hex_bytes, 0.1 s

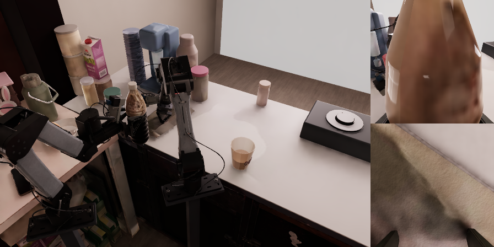R -125 820 1057, -21 98 0, -1 0 100, 70. L -200 638 837, 68 2 73, 73 0 -68, 71. Camera 837, -2 63 77, 100 2 0

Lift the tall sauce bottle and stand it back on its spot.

86586982F8108517E23CD800800800800800800583
